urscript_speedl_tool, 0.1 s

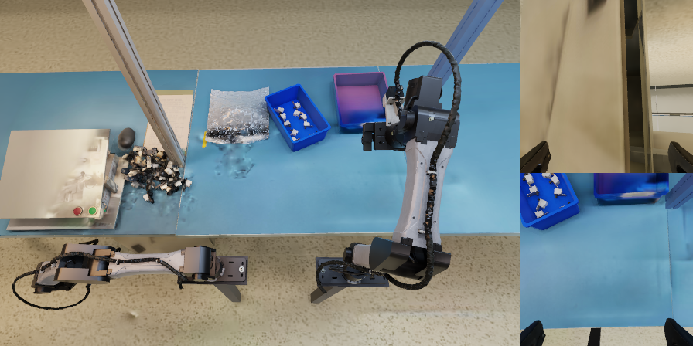R 300 651 438, 1 88 47, 100 -1 0, 93. L -592 1104 285, 27 58 77, -94 -1 33, 93. Camera 958, -2 88 47, 100 2 0

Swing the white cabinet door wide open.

speedl(in_tool([0.000, 0.000, 0.000, 0.00, 0.00, 0.00]), a=5) # right
rq_move(0) # right
speedl(in_tool([-0.047, -0.004, 0.084, 0.24, 0.01, 0.17]), a=5) # left
rq_move(0) # left
